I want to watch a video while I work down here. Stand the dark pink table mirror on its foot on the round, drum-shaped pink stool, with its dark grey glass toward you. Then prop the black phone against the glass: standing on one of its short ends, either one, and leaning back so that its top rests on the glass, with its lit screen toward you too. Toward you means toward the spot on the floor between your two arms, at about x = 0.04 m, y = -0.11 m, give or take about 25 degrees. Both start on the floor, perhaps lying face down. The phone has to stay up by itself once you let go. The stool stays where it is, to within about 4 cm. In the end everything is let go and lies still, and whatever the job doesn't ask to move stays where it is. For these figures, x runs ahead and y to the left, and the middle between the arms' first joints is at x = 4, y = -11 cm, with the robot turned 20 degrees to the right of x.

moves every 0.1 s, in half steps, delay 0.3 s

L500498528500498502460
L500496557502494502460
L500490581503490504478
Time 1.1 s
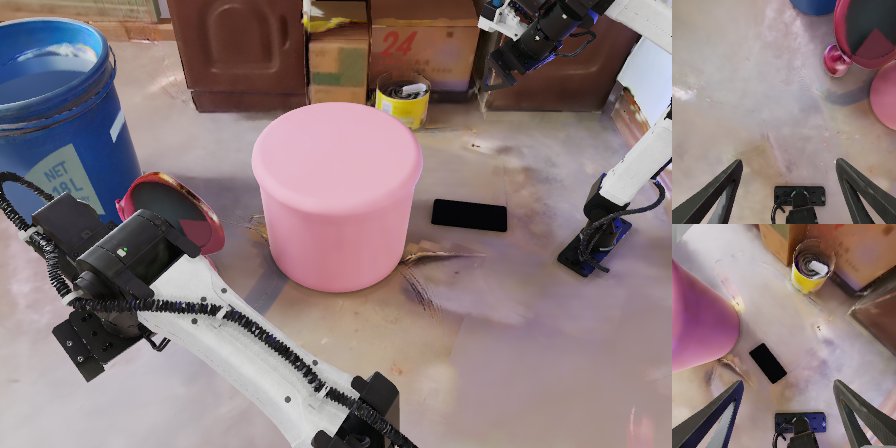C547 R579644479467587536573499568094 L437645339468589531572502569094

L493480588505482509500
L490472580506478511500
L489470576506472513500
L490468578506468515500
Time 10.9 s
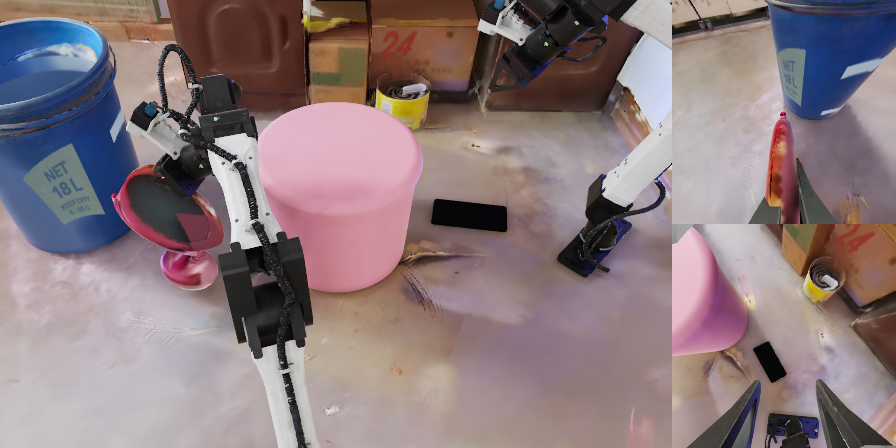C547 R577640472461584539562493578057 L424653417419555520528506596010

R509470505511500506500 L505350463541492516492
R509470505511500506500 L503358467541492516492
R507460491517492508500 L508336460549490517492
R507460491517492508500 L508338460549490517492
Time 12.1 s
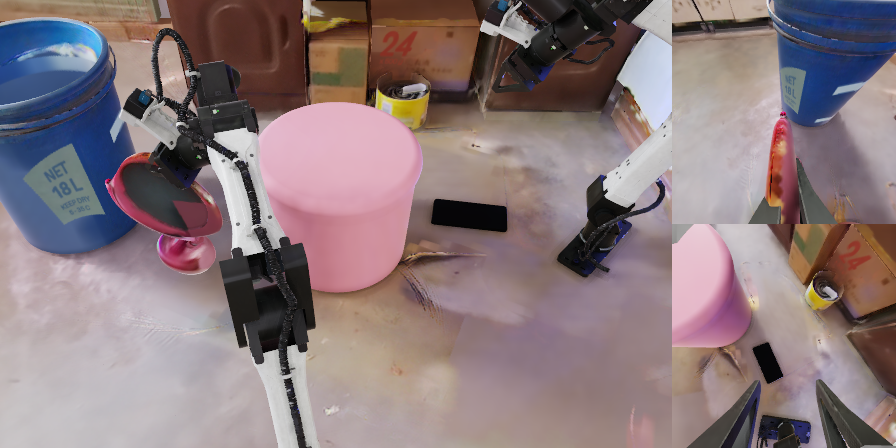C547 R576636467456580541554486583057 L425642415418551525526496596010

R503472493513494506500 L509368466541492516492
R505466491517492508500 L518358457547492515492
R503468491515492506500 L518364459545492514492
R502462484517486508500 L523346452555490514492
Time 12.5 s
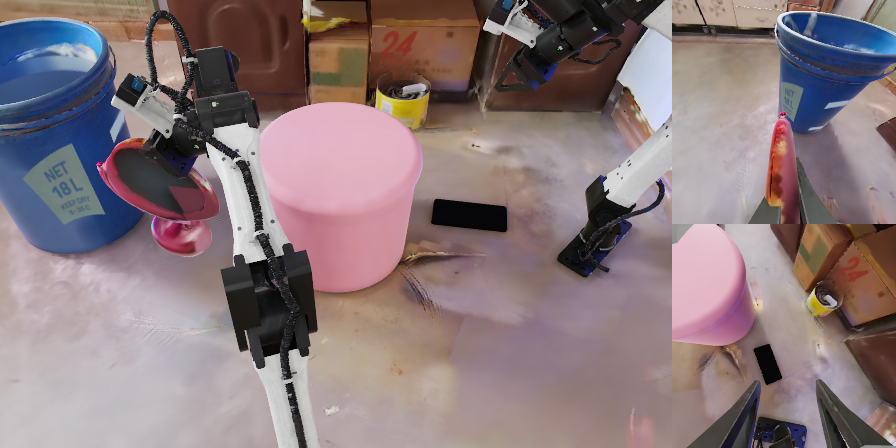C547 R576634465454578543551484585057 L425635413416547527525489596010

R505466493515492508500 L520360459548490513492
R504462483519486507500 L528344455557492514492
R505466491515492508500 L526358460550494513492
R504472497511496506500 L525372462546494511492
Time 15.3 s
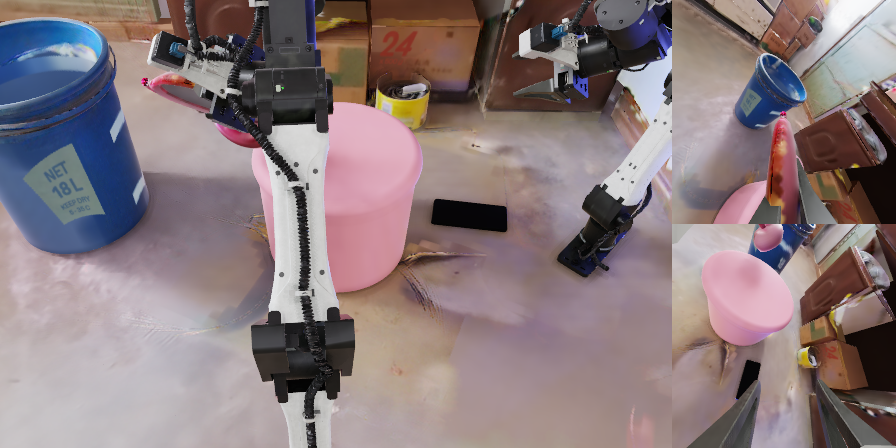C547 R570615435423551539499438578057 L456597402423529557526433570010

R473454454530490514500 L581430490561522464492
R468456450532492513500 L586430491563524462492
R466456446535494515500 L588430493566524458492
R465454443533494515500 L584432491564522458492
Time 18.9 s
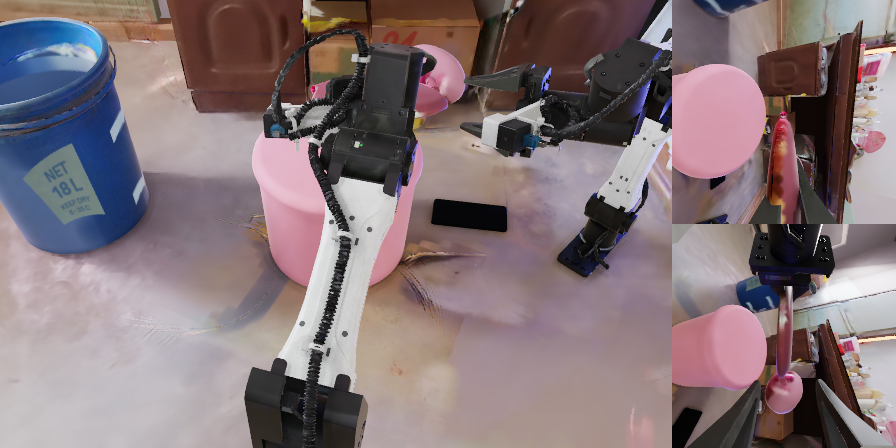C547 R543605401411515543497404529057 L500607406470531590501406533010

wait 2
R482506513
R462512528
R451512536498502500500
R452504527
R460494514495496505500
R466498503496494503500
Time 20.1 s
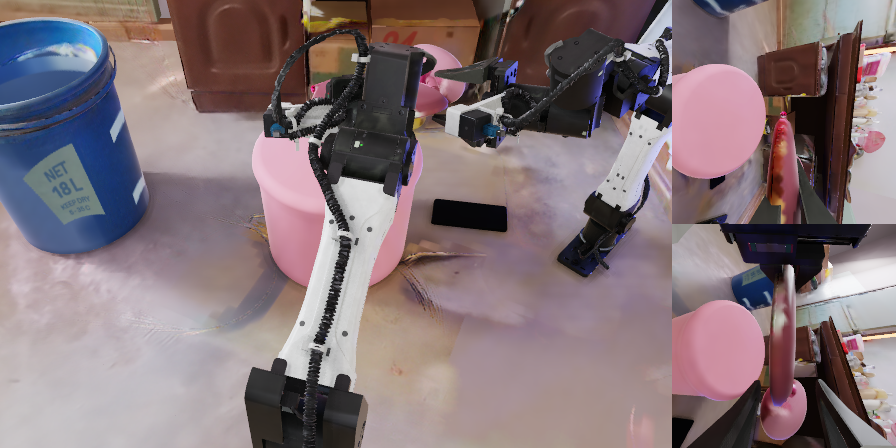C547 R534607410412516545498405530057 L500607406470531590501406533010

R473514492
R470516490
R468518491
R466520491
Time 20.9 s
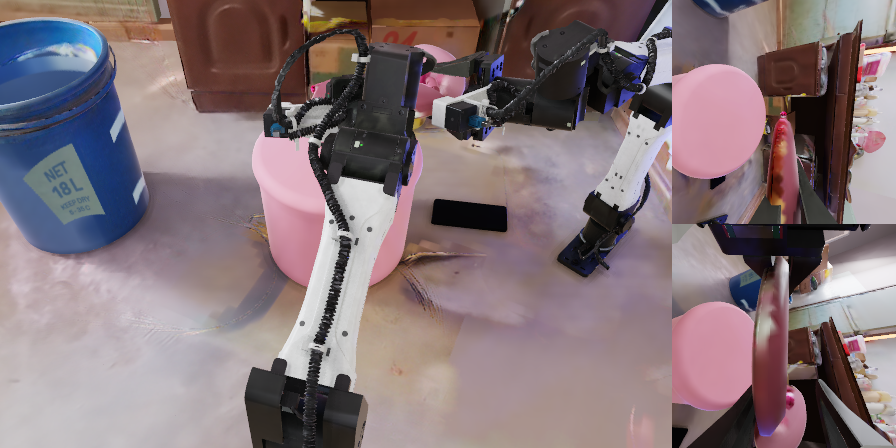C547 R530607412412516545498405530057 L500607406470531590501406533010

R482514489
R484512490
R491506495
R496498499
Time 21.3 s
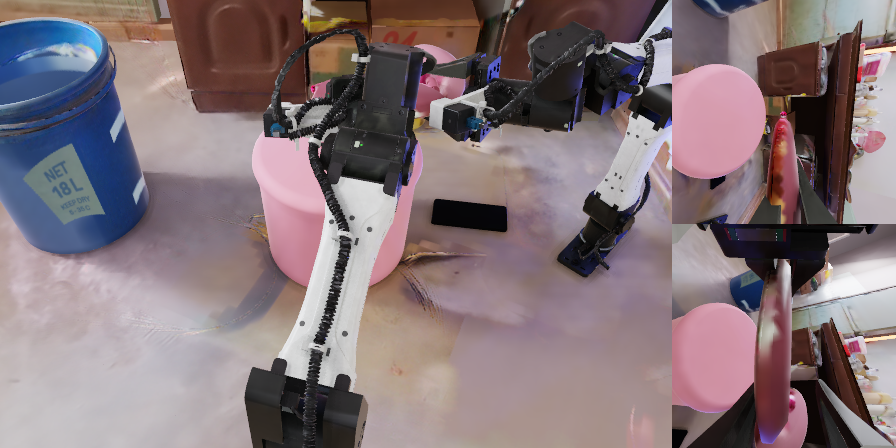C547 R529608412412516544497405530057 L500607406470531590501406533010

R500494500
R500496502
R500496500
hold
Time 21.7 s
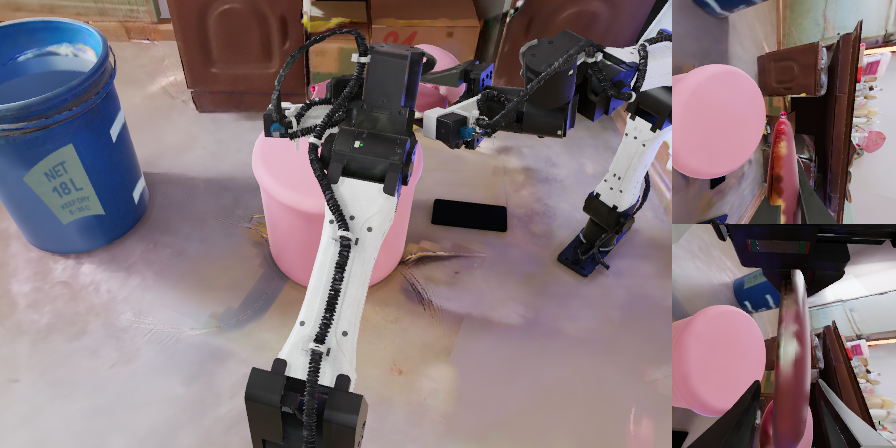C547 R528609411411517543496405530057 L500607406470531590501406533010

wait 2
R500498500500500502460
R502496500500500502460
R502498502500500502463
R502500502500500500481
R502504502504500497490
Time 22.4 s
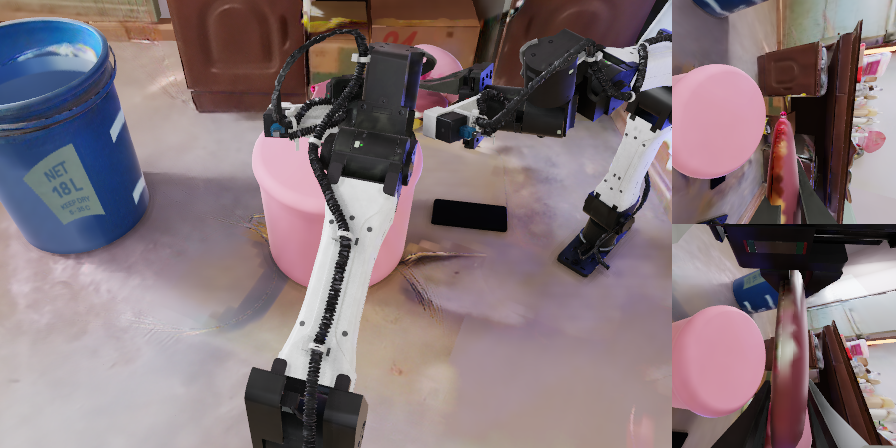C547 R527609411411516543497405530018 L500607406470531590501406533010

R504508499507500493491 L502504502
R504508499507500493491 L502504502
R504508499507500495491 L502504502500502502540
R502508502505500495491 L502502500500502502540
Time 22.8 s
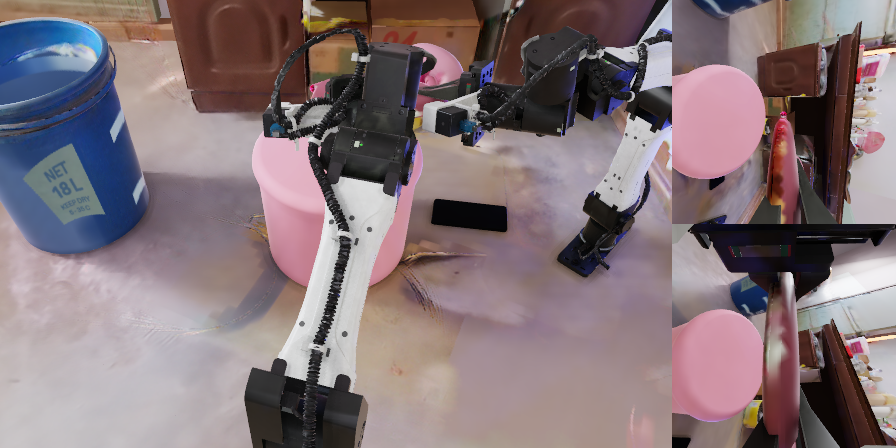C547 R527608411411515543500405533009 L500607405470531590501405533010

R503506504505500495491 L502508498496502503540
R503500504 L501528496487502508523
R505498503 L501530496485502508516
R503494504 L501532496485502508505
R503492504 L509528476483502509500
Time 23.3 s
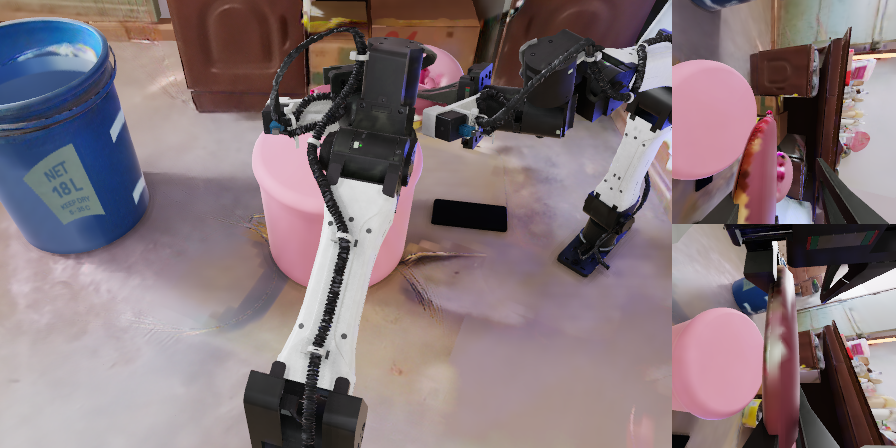C547 R527610410411517543496405530009 L500602406471525592498403526067

R503492504 L516520455485502508500
R503492504 L522510430485502506500
R503492504 L519504414487498506500
R503492504 L509510426487492506500
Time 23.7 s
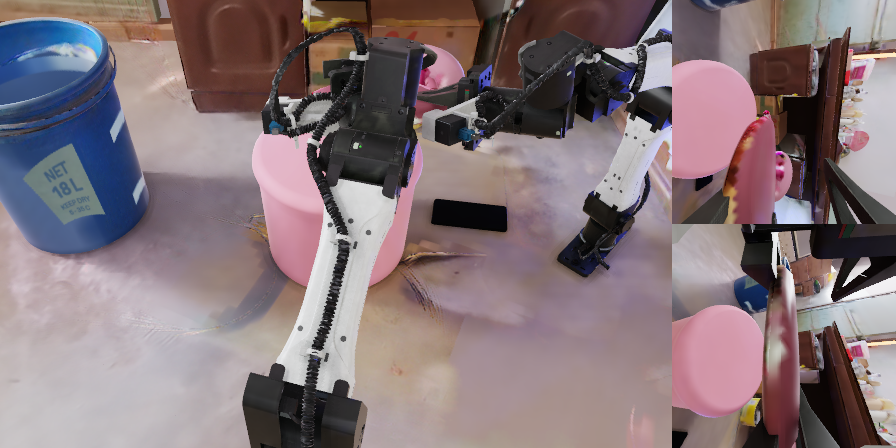C547 R527610410411517543495404529009 L503601402473526593499404527069

R503492504 L507508426487490506500
R503494504 L507508426487488506500
R503494504 L506510430487488508500
R494492511489498506491 L493516451487488508500
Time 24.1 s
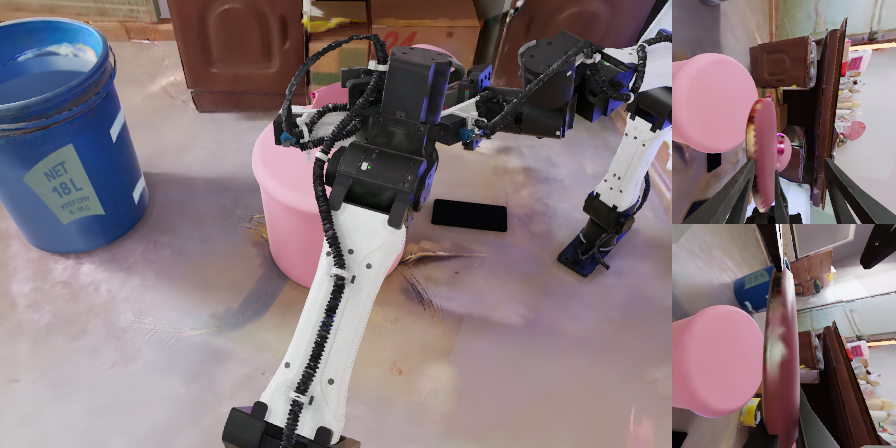C547 R527610410411517543496404529009 L507598392476526594500404526069

R487490518479494509491 L482522472487486508500
R478486526466486515491 L480528489487488508500
R472482528454480519491 L487530496487490508500
R473470524445472524491 L491528497487492508500
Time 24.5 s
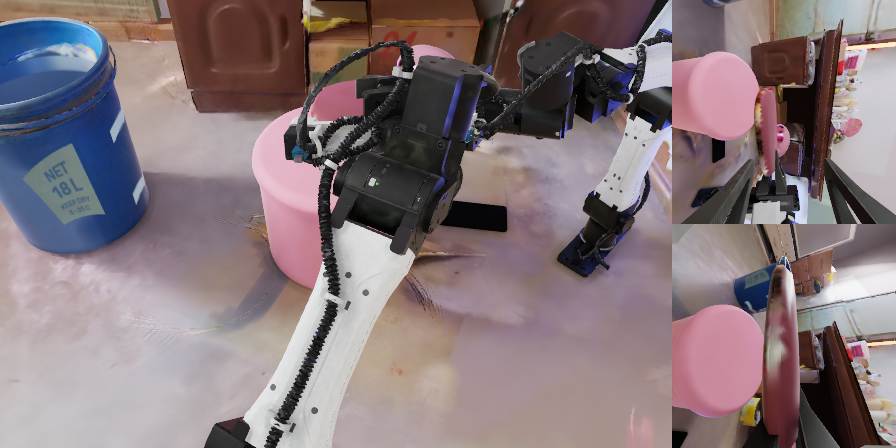C547 R526611412411518543495405531009 L509595383475526593499404526069

R477452520440468531491 L491528497487492508500
R480438515437466536491 L494524501489494508500
R481430509437464538491 L498518502493496507500
R480426503437462538491 L503514506495498505500
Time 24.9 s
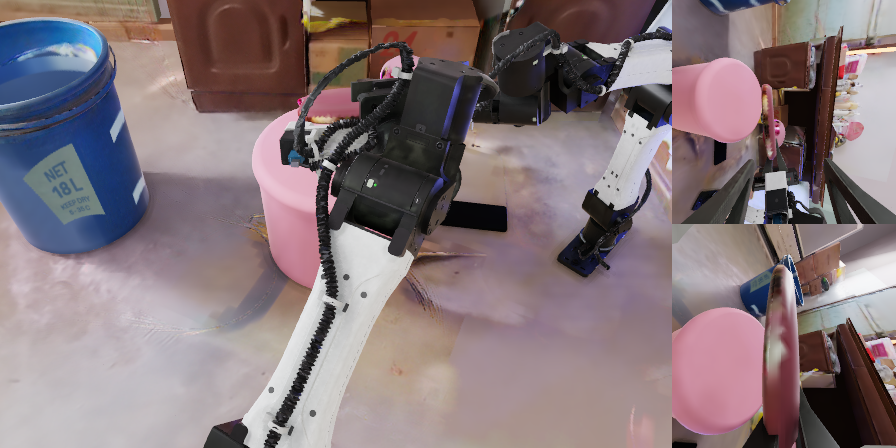C547 R521614419409524535494411546009 L508596382473528592499404529069

R480422499437458538491 L505510507
R481416497437456540491 L505510509
R483408496437454542491 L505506507
R485402494437452542491
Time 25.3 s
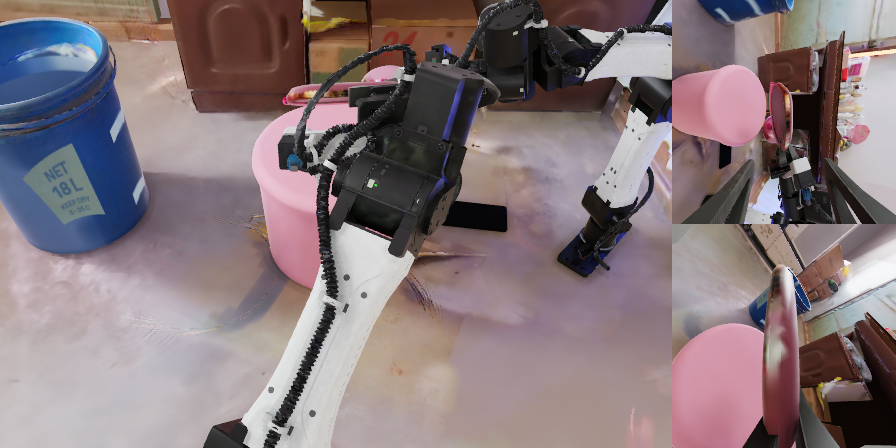C547 R516614426406526521494425565009 L507598382470529591501405531069

R487394492440450543491
R487392492442448543491
R484392490442446543491
R483400492443444541491
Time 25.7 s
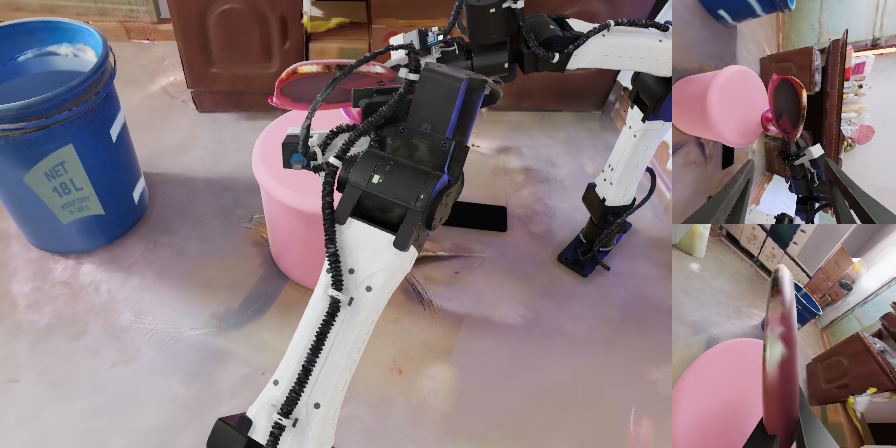C547 R512613432403524504489443582009 L508599383470530590502405532069

R477406495445444539491
R480414499447442538491
R486412502449442538491
R495410505449440540491
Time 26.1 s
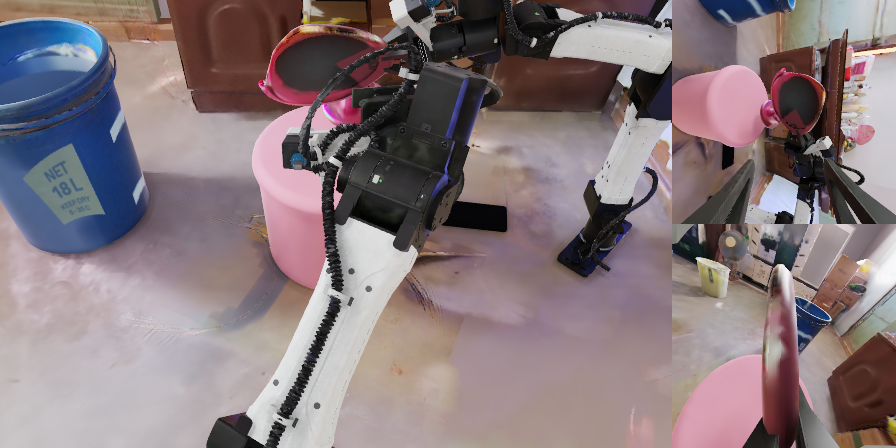C547 R509610439402516485481465592009 L508599383470530590502405532069

R501414508451440538491
R508430511453440535491
R512450514454440531491
R519482507463444526491
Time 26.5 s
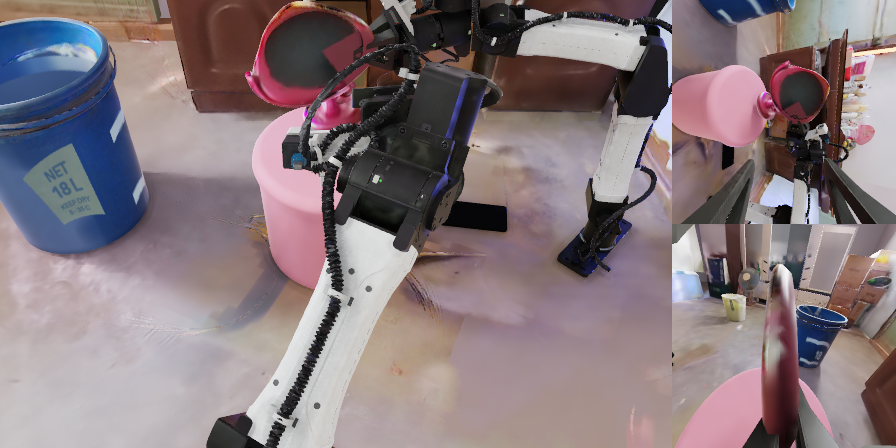C547 R503610448405504469468488594009 L508599383470530590502405532069

R524504498471450521491
R527512488478458517491
R528500482486464516491
R527490480492472517491
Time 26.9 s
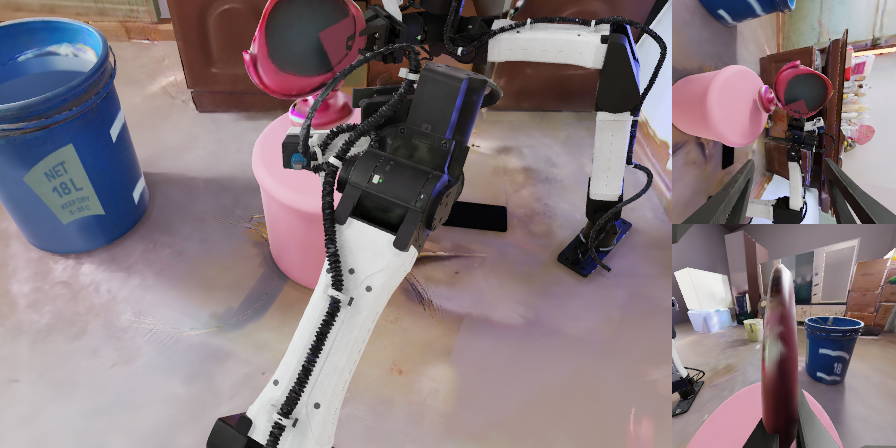C547 R501613456412489455454506589009 L508599383470530590502405532069

R525492480496478515491
R520500483498484510491
R515504490497488509491
R513504492499490506491
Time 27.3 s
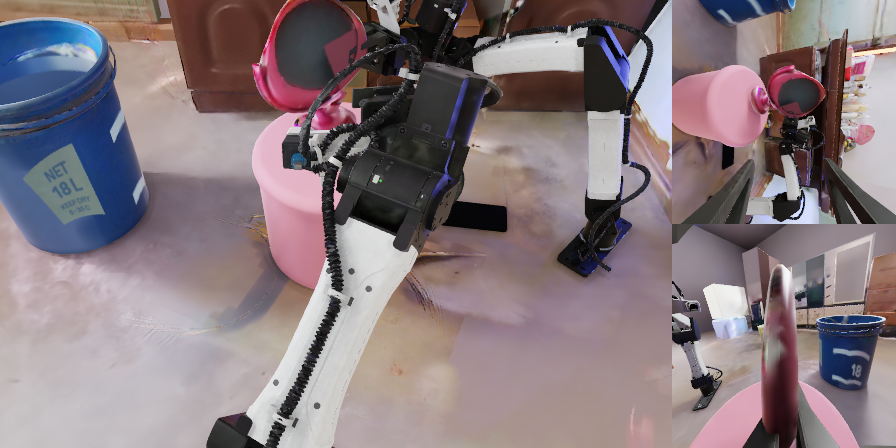C547 R503618455418482446444509583009 L508599383470530590502405532070

R509508493497490505491
R507514495496490503491
R505518495496490501491
R503520495496490499491
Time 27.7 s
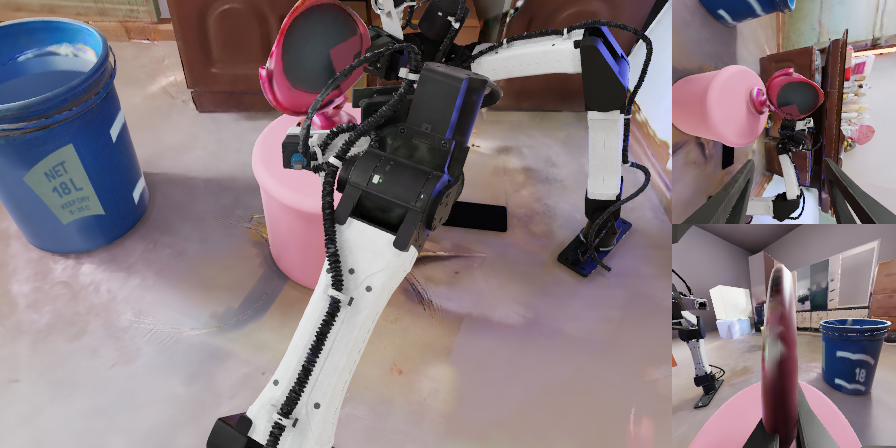C547 R504618454419480445443506582009 L508599383470530590502405532070

R501520496495490497491
R501520496495490495491
R499520496495490495491
R499520496495492495491
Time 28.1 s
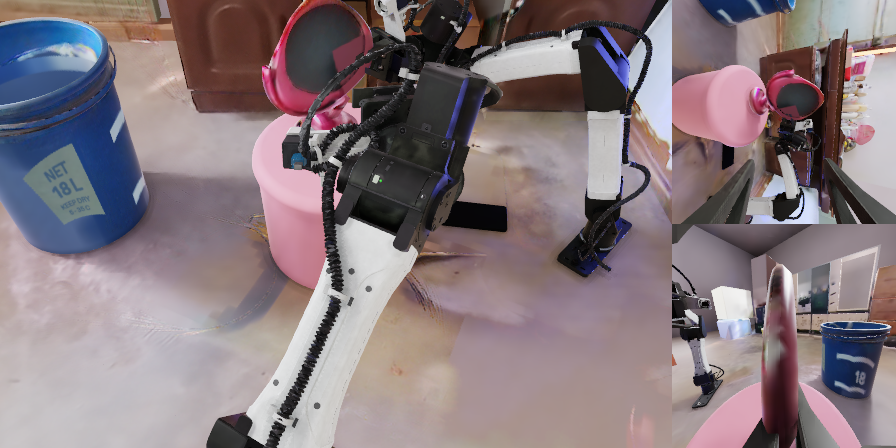C547 R505619454419478445443505582009 L508599383470530590502405532070

R499520496495492495491
R499520496495492493491
R497518496495492493491
R497518496497492492491
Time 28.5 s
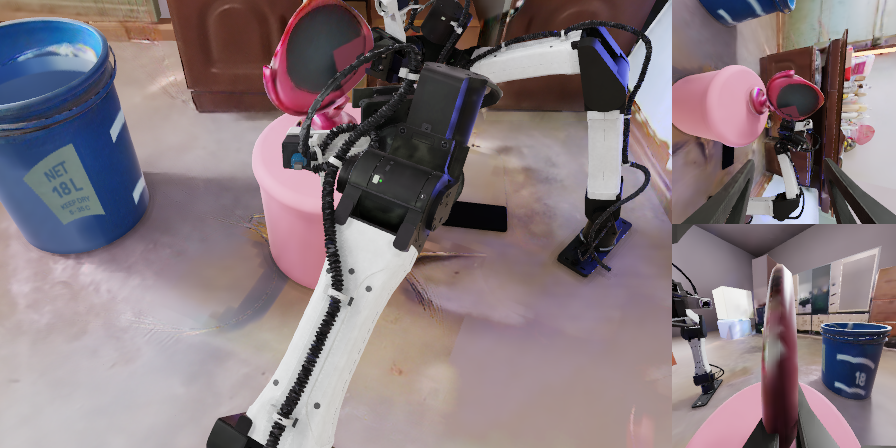C547 R505619454420478445443504582009 L508599383470530590502405532070

R497518494497494492491
R497516494499494494491
R497516494499494494491
R497516496499496494491
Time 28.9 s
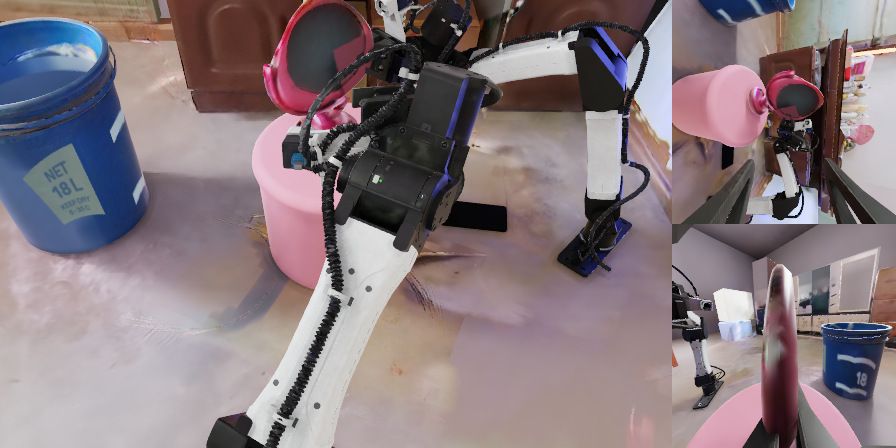C547 R505619455420477445442506581009 L508599383470530591501405532070

R497514496499496494491
R497514496499496492491
R498514498499496492491
R498514498499496494491
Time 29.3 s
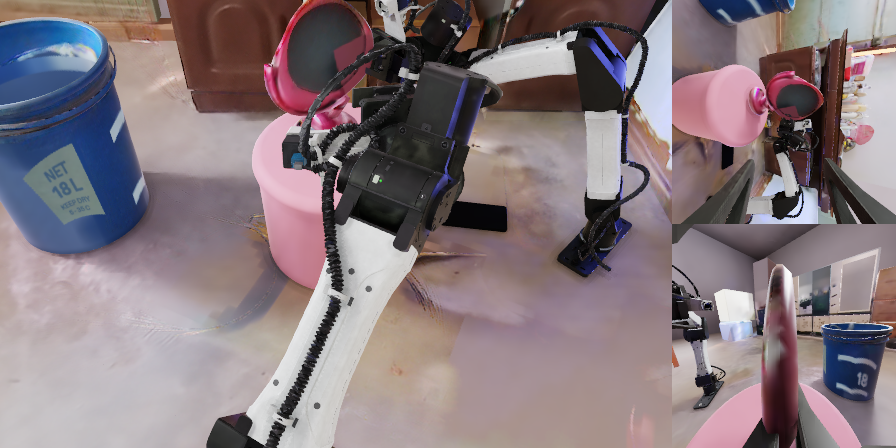C547 R505619455420477444442505581009 L508599383470530591501405532070

R498514498499496494491
R497514496499496494491
R497514496499496494491
R497512496499496494491
R500512498499496494491
R500512498499498494491
R500512498
R499512496
R500512498
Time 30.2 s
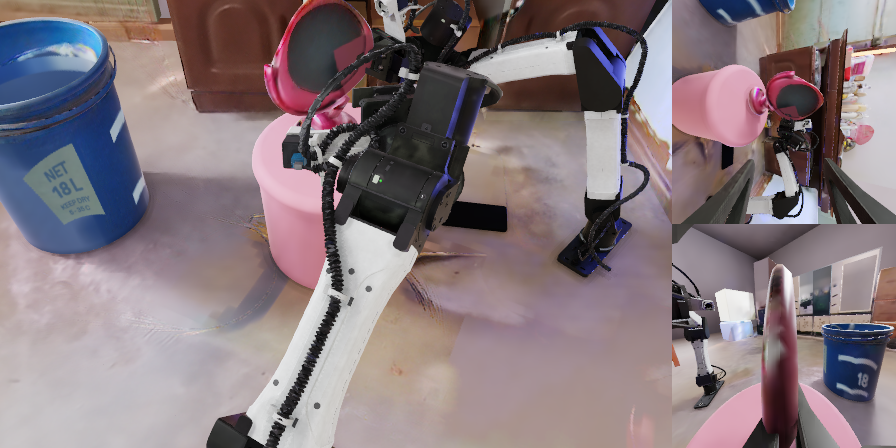C547 R505619455421477444441505581009 L508599383470530591501405532070

R500512498
R500512498
R500512498
R500510498
R500506500499498494540
R500500500499498494540
R499492504498502500540
R500462512500514514514
R501444518501518520507
R501440520501522522500
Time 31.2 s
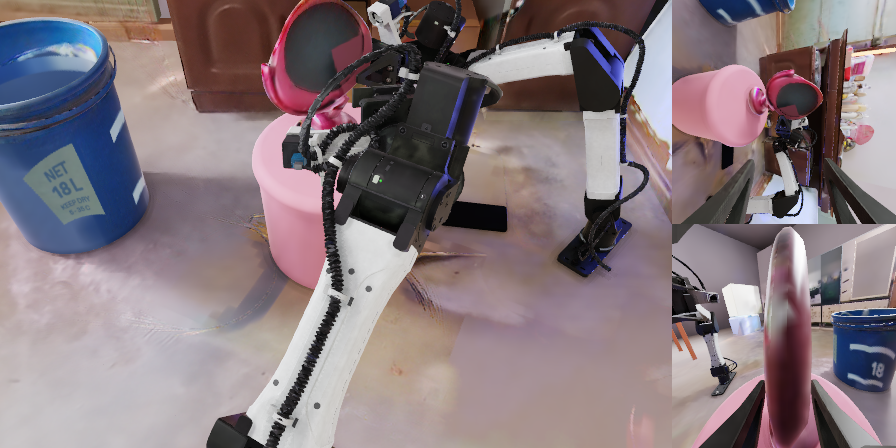C547 R505626452424486436435514575054 L508599383470530591501405532070

R524442539502522524500
R546444554502522526500
R570448564504524524500
R586432564506524527500
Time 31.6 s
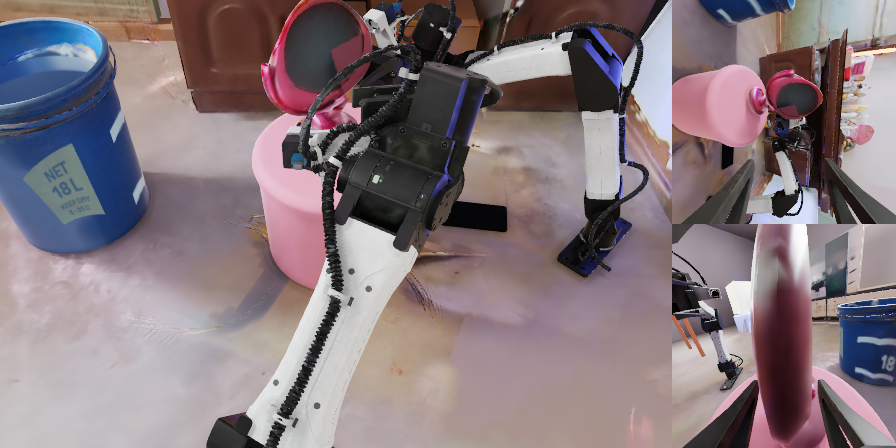C547 R506630453425488436434517573061 L508599383470530591501405532070

R595414551511522531500
R596418530514522526500
R594440520515526518500
R589458515516528510500
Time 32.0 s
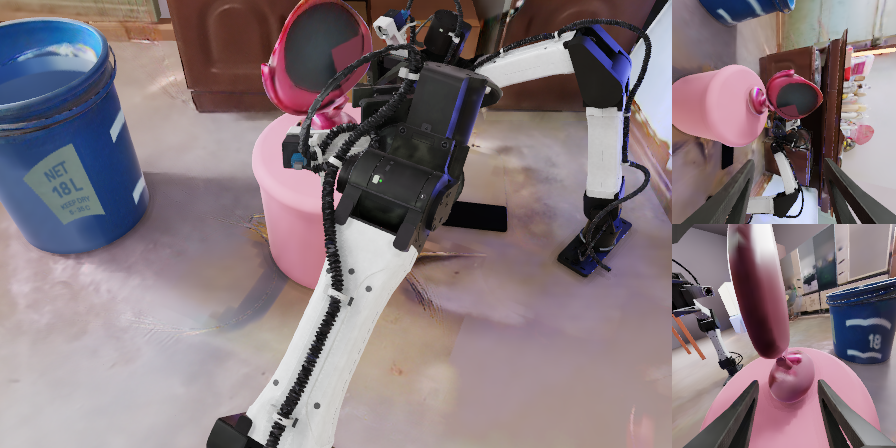C547 R515635462421490440439524576061 L508599383470530591501405532070

R579478512517530504532
R569498512518534497532
R560512511517534493516
R554526512519536489500
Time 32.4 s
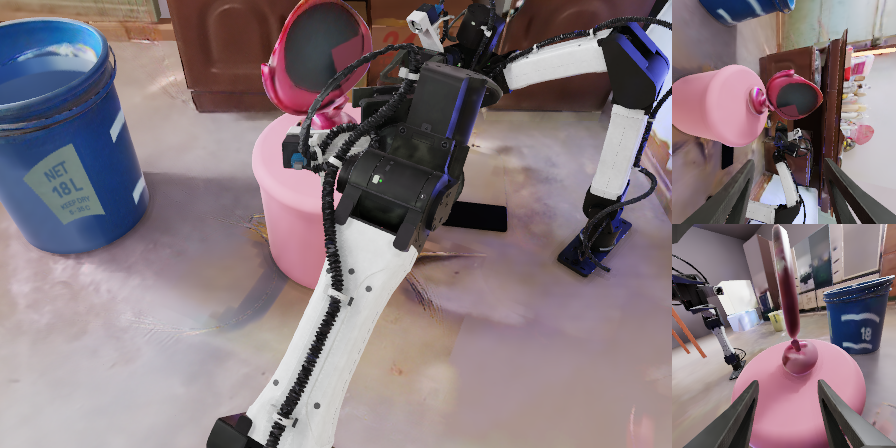C547 R529635463418494443443525579077 L508599383470530591501405532070

R551534517520540487500
R545536518522540487500
R542544522526542484500
R538552527530544481500
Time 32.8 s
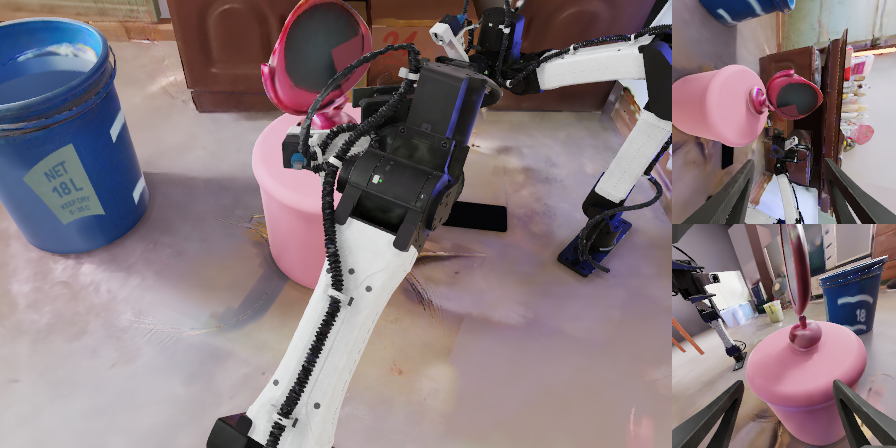C547 R540642460415504447451531581093 L508599383470530591501405532070

R531546530530542483500
R531550532533540479500
R531556534537540474500
R525544535537536480500
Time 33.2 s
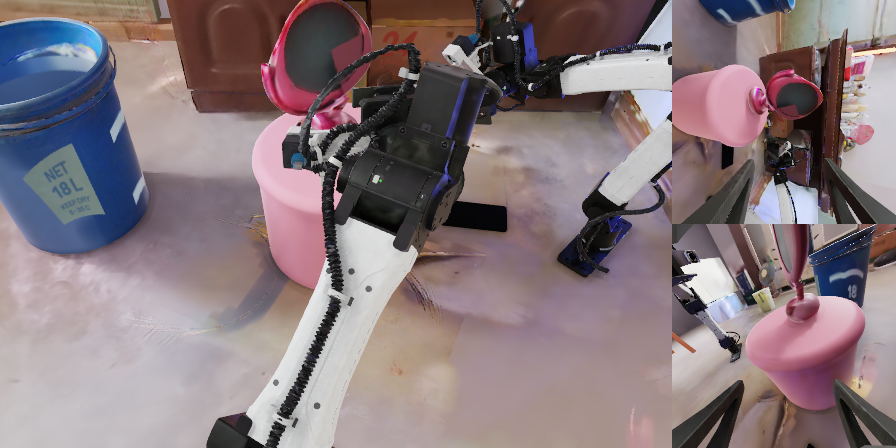C547 R548652458412518455463535586093 L508599383470530591501405532070

R527552534539534476500
R527558534540532472500
R523542535539528478500
R525548531539524474500
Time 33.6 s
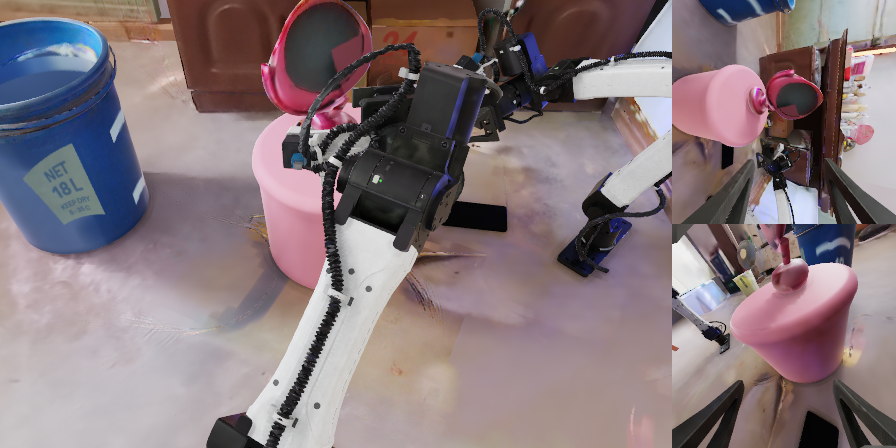C547 R553662458413533464476535590093 L508599383470530591501405532070

R528554528540524470500
R523542529539522476500
R527546530539520474500
R529552534540520470500
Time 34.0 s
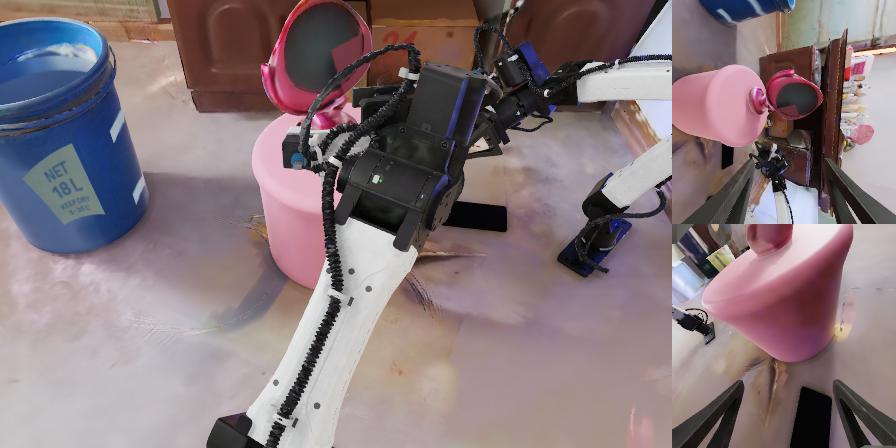C547 R557673458418549471487534593093 L508599383470530591501405532070

R523538533539518476500
R527546532541518474500
R532552536540518470500
R526540537539516476500
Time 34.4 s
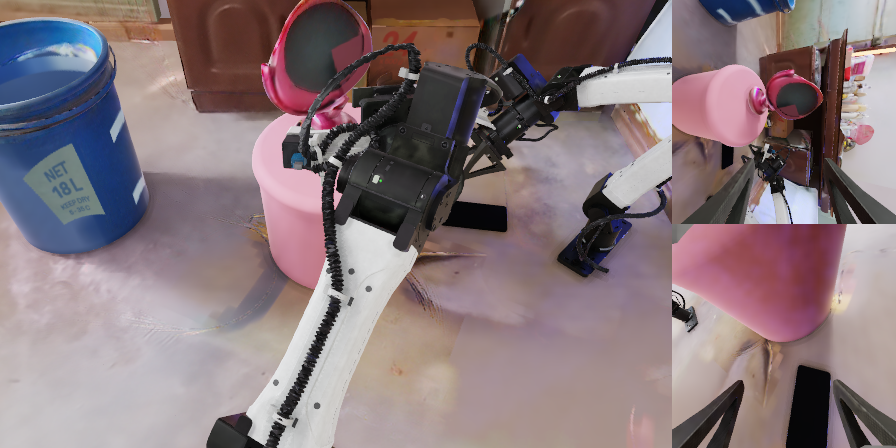C547 R562684456429566475496531595093 L508599383470530591501405532070

R530542538539516474500
R532550538540516470500
R528542536539514474500
R530546538538516472500
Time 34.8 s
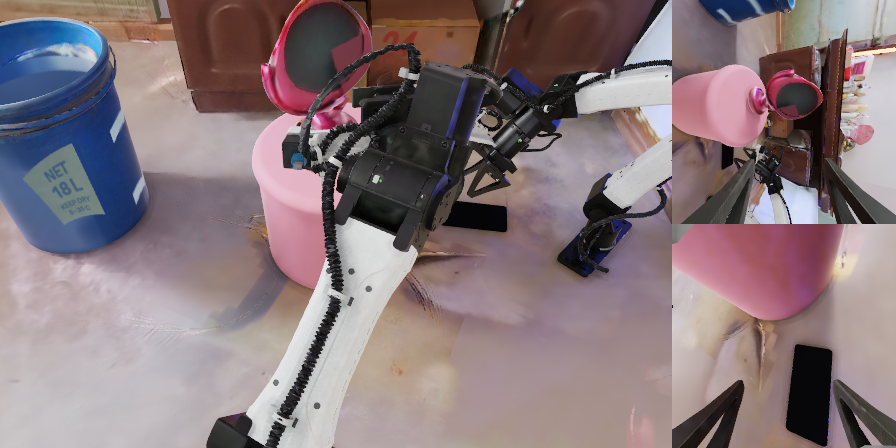C547 R568693454440578480503526596093 L508599383470530591501405532070

R531544542538518472500
R531544542536518472500
R529536544537518476500
R523526545536516482500
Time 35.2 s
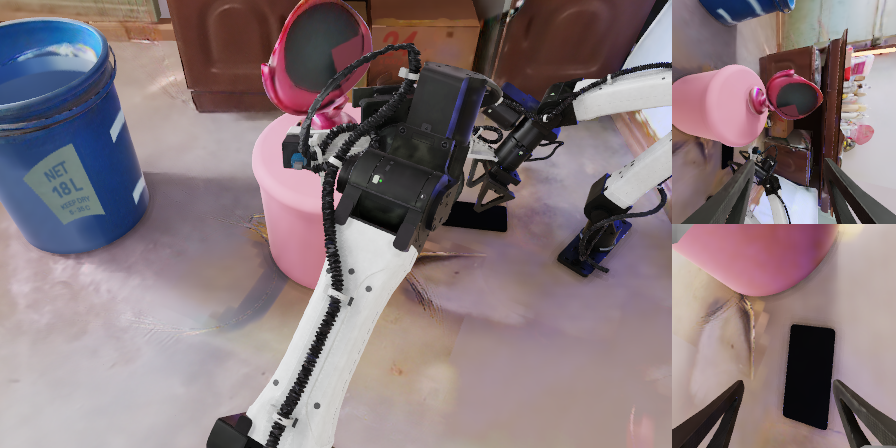C547 R573701452452586485506520598093 L508599383470530591501405532070

R517520546536514486500
R513514547535514489500
R509510545533512491500
R503502544532512495500
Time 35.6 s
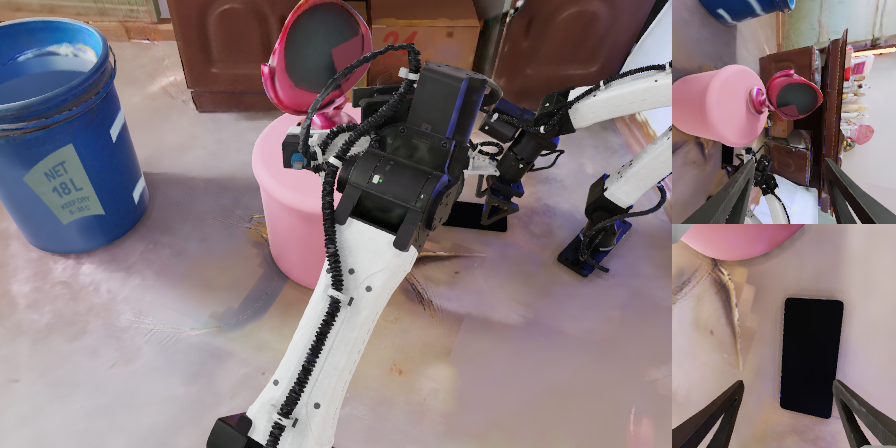C547 R578708452463592490510515598093 L508599383470530591501405532070

R503502544532510495500
R505502544532510495500
R507504544532510495500
R507504544532510495500
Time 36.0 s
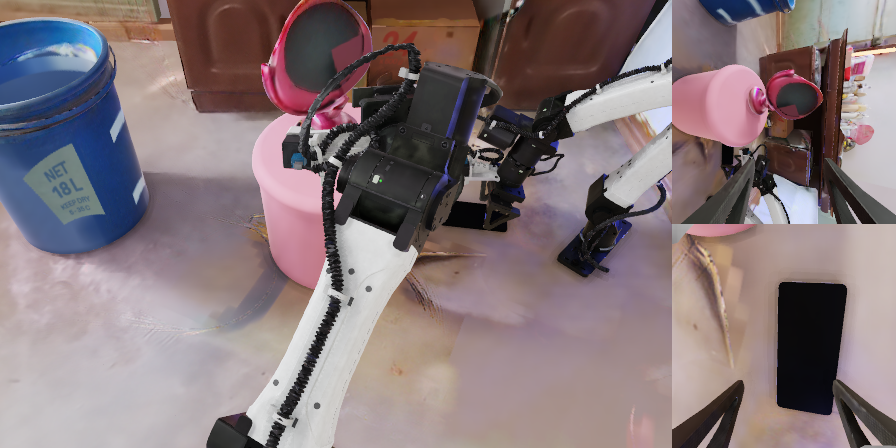C547 R580710452468594493512512599093 L508599383470530591501405532070

R500498542530508498500
R496494543528508500500
R494492543529508502500
R492490544529508504500
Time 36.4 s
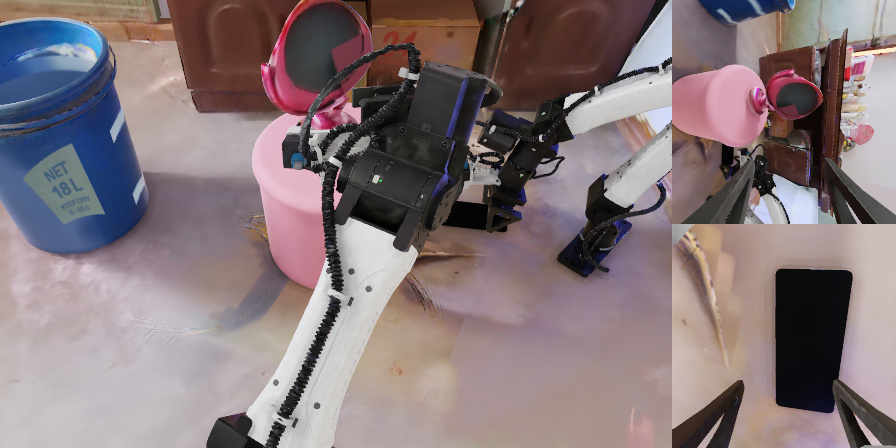C547 R582712452472596495513509599093 L508599383470530591501405532070

R492490544527506504500
R492490544527506504500
R492490540525506504500
R491488538523506505500
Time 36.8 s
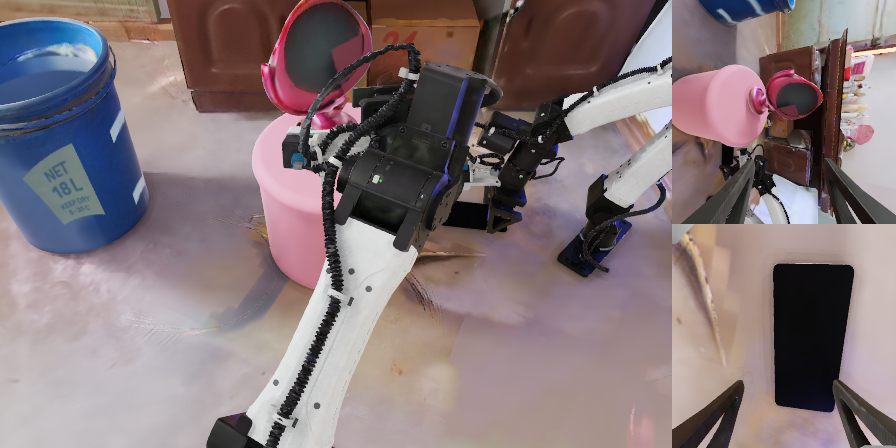C547 R582712452473596496514508599093 L508599383470530591501405532070

R491488532519504505500
R491490524515504506500
R492494517511502504500
R495496509506502501500
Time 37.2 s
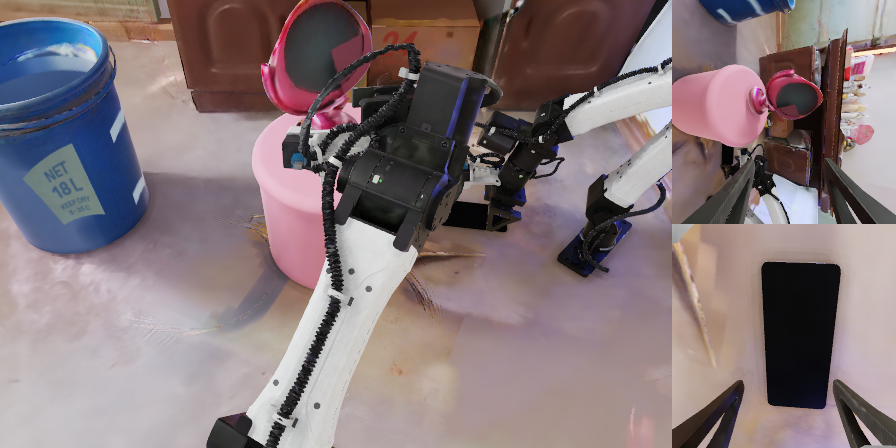C547 R582712455473596503516501599093 L508599383470530591501405532070

R497500505
R498500500
hold
hold
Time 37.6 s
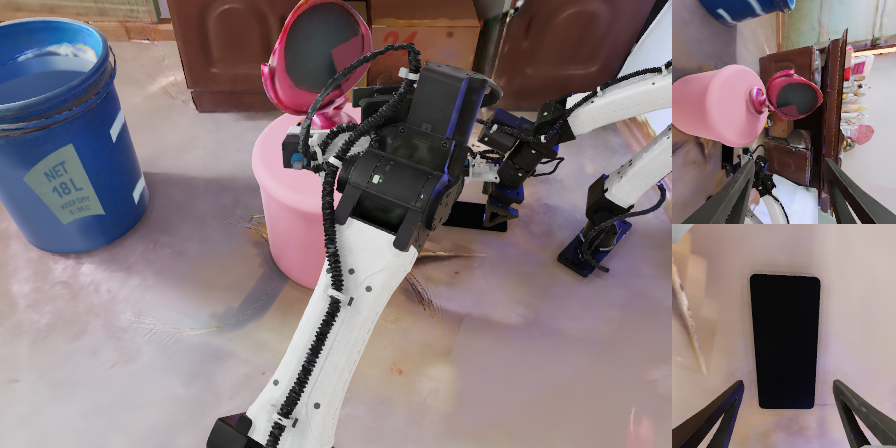C547 R581711457472596508516497599093 L508599383470530591501405532070

hold
R496510499497500494500
R494520501495500491500
R492520501494500489500
R488514504495500493500
R483506507497500494500
